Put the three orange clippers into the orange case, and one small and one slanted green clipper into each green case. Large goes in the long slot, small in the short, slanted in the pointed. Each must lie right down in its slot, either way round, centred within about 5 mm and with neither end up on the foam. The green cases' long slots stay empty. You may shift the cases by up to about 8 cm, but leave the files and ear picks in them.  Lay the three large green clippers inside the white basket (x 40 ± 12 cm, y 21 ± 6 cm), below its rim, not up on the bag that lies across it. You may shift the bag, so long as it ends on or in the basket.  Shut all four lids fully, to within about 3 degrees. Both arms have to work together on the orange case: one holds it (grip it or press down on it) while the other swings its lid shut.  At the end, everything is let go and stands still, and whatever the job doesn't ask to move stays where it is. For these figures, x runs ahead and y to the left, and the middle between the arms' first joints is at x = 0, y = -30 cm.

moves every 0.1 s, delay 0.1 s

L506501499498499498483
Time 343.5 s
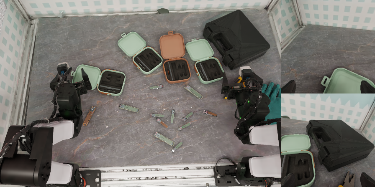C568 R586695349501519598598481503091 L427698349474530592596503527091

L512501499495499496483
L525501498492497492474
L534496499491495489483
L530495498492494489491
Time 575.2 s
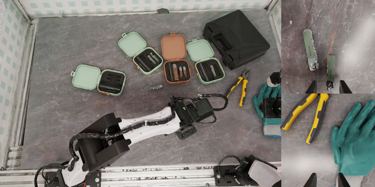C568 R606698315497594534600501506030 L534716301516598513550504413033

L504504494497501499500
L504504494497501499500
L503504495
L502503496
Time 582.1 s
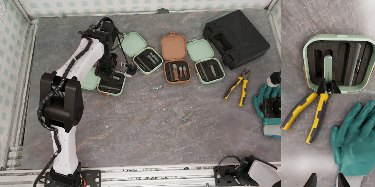C568 R606698315497594534600501506030 L464710353502600501480501402010

hold
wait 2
L498503501500501501491
L496505501
L495506501
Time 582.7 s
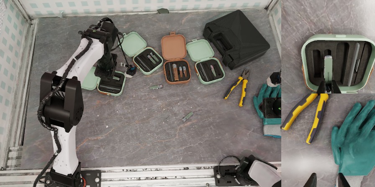C568 R606698315497594534600501506030 L463710353501600500479500402010

L496508501
L496510501
L498512502
L499510503
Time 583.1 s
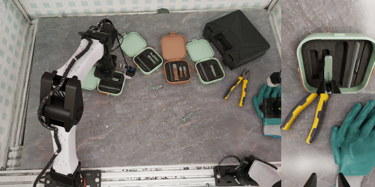C568 R606698315497594534600501506030 L463712353501600499479499402010

L499507503
L499505503
L499505502
L498505501
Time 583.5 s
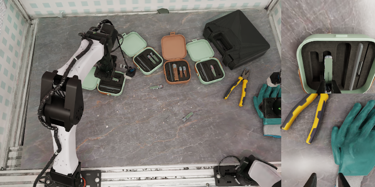C568 R606698315497594534600501506030 L463713353501600499479500402010

L498505501
L498504501
L499501501
hold
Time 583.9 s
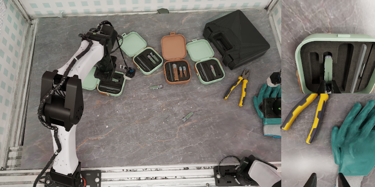C568 R606698315497594534600501506030 L462714353501600499479499402010

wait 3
L502499499
L504499499500500498491
L506500499
L508500498499500496491
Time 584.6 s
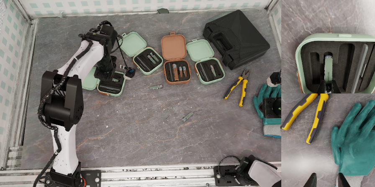C568 R606698315497594534600501506030 L462714353501600500479500402010

L509499498499500495491
L510499498499500495491
L509500498499500496491
L507500498499500496491
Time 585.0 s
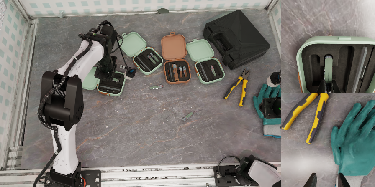C568 R606698315497594534600501506030 L463714353503600499479500402010

L506499498499500497514
L506499498499500497507
L505499499
L505499499
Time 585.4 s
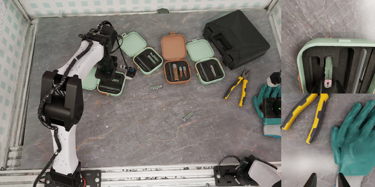C568 R606698315497594534600501506030 L464714353504600499479500402018

L503499499
L502499499
hold
hold
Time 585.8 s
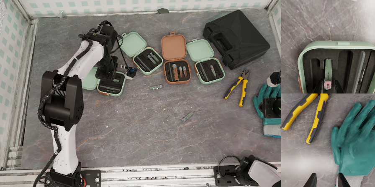C568 R606698315497594534600501506030 L464714353506600499479500402017

hold
L500493501
L499487501
L500475501501500501500
L501466500
L511466496501495501507
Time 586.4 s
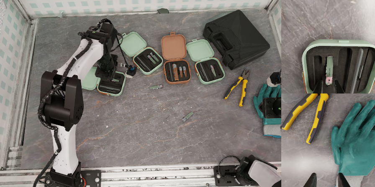C568 R606698315497594534600501506030 L465711353506600499479500402017

L520469493500490501507
L533477488500486502510
L539483487500484502506
L537490489500484502500
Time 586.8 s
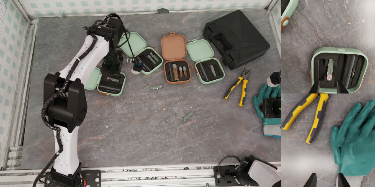C568 R606698315497594534600501506030 L473704352506600500485500401027

L535494491500483503505
L535498493499482503505
L535501493499482504500
L536504493499482504500
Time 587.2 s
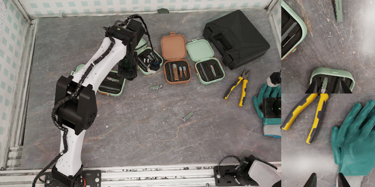C568 R606698315497594534600501506030 L485702349506600501495501400033

L538505491499482504500
L537505492500482504500
L535510493500481504500
L531514494500481504500
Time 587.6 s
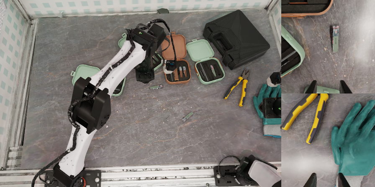C568 R606698315497594534600501506030 L502703346505600500510500400033

L525515496500482504500
L517517498500485504500
L510517501501487503500
L506516502502490503500
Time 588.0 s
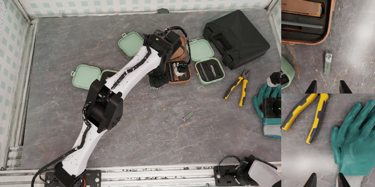C568 R606698315497594534600501506030 L511709344503600499523498403033

L502512505502492502500
L501514505503495502500
L499516505502497502500
L499516505502498502500
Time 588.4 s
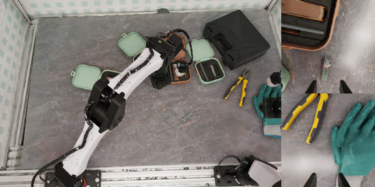C568 R606698315497594534600501506030 L512711343502600499529498404033

L500514506503498501500
L500513506503498501500
L499513505503499502500
L500510507503499501500
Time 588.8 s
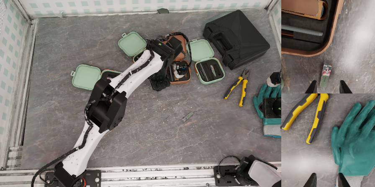C568 R606698315497594534600501506030 L512715343501600498530498405033

L500509506503499501500
L499508505503499502500
L499507505502499502500
L499505505502499502500
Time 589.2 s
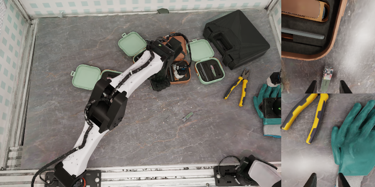C568 R606698315497594534600501506030 L512716343502600499530498405033

L499505505502499502500
L499504505503499501500
L500502505
L500501504
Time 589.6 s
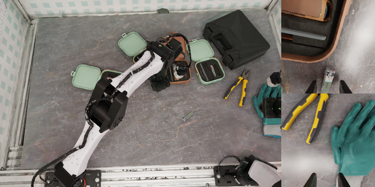C568 R606698315497594534600501506030 L512717344501600499530499405033

hold
hold
hold
hold
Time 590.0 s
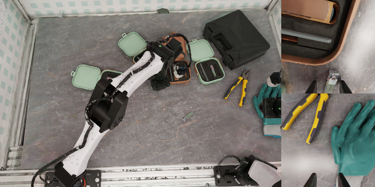C568 R606698315497594534600501506030 L512718345501600501531501405033

L500498499
L501497499
L501497500
L501496500
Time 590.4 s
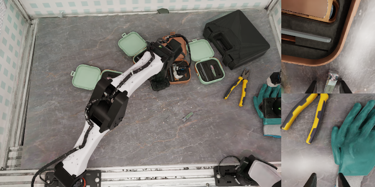C568 R606698315497594534600501506030 L512718345500600501531501405033

L501496500
L501496500500500500473
L501496500500500500473
L501496500500500500488
L500497500
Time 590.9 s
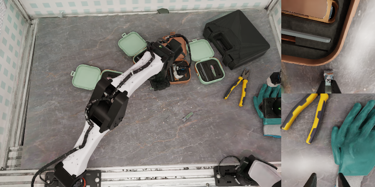C568 R606698315497594534600501506030 L512718345500600501531501405010

hold
hold
L500493500
L500488500
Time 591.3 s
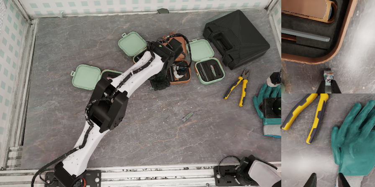C568 R606698315497594534600501506030 L512717344500600501531501405010

L500475500501500499500
L498465498
L494461498501501498500
L491461499501503497500
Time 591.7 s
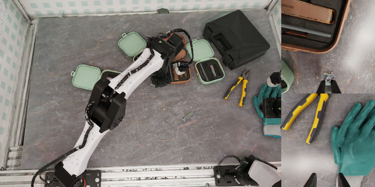C568 R606698315497594534600501506030 L513710346502600503531502405010

L476475500499509496500
L465481506498515493500
L469487508498513493500
L470491514501514491500
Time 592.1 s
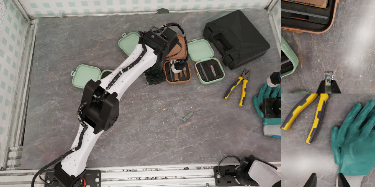C568 R606698315497594534600501506030 L508704344503600500526500403010

L472496514502516490500
L468499512502518489500
L478495511503514490500
L476494515504514489500
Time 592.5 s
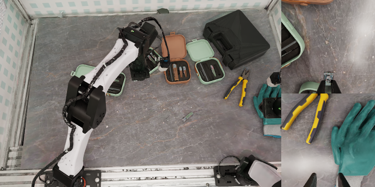C568 R606698315497594534600501506030 L496703347508600497516496401010

L475494514504516488500
L468497512503518487500
L475496510503515489500
L476499510504515489500
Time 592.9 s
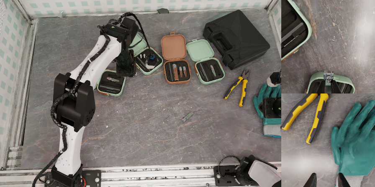C568 R606698315497594534600501506030 L483704352517598496504496400010

L480501509504516489500
L480504507503516489500
L480503508503514489500
L487502505502511491500
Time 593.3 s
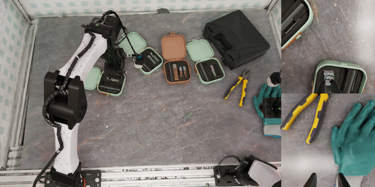C568 R606698315497594534600501506030 L475705355524597496493497400010

L493506502502510492500
L498509500501510493500
L497512499500509493500
L496511501500508494500
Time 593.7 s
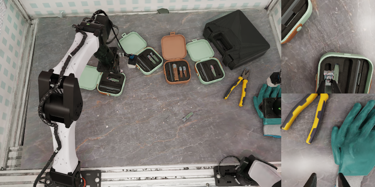C568 R606698315497594534600501506030 L471705356528596496486500401010

L494514501499506494500
L495516500499506495500
L498518499498505495490
L500521497497503496490
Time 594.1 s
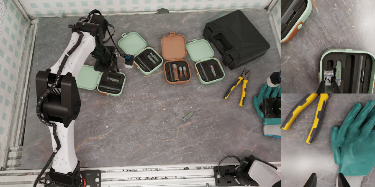C568 R606698315497594534600501506030 L469706357531595496480503402010

L501519497497502496490
L501517497497502497490
L501514498498502497490
L500513498497501497490
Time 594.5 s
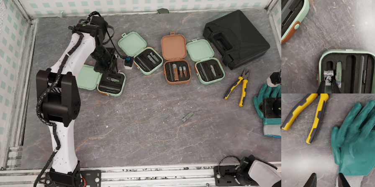C568 R606698315497594534600501506030 L469707357531595496479503402010

L500513498497501497504
L500513497497501497490
L500511497497501498500
L500507498
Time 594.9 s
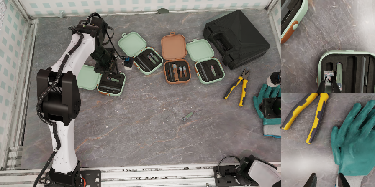C568 R606698315497594534600501506030 L469710357533594494478502402010

hold
hold
hold
hold
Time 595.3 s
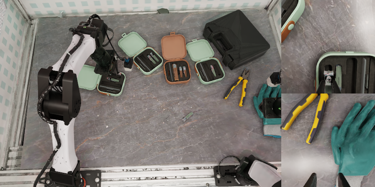C568 R606698315497594534600501506030 L469711356534594493478501403010

hold
L498502500500499500504
L497505500
L496506500500499500490
L497507501
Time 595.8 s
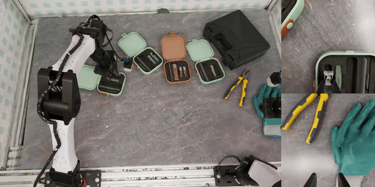C568 R606698315497594534600501506030 L468712356534594493478500402010

L499507502500500500504
L500509501
L501508500
L500506500500500500490
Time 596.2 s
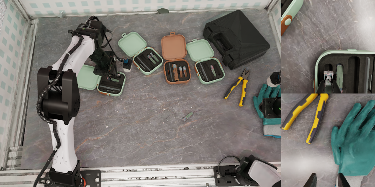C568 R606698315497594534600501506030 L468714356534594493479501402010

L500503500
L501502500500500500504
hold
hold
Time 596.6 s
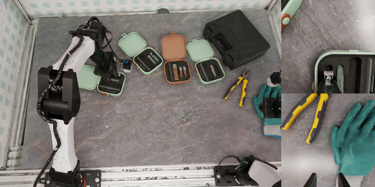C568 R606698315497594534600501506030 L468714357534594493479501402010

L500501499500500500490
hold
L500501499500500500504
hold
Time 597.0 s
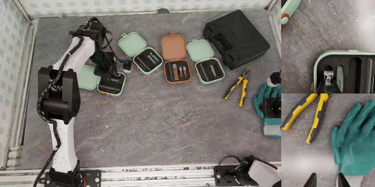C568 R606698315497594534600501506030 L468715356534594493479501402010

hold
L500499500500500500490
hold
L498499500500500501504
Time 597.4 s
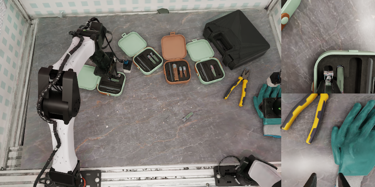C568 R606698315497594534600501506030 L468715356534594493479501402010

L496499501500500503500
L494499501500500504500
L493499502501500505490
L491499502501500506490
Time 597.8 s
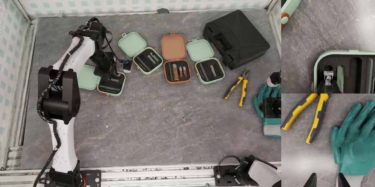C568 R606698315497594534600501506030 L468715356534594493479501402010

L491499502501500507504
L492498502501500506500
L494498502501500505500
L495497501500500504514
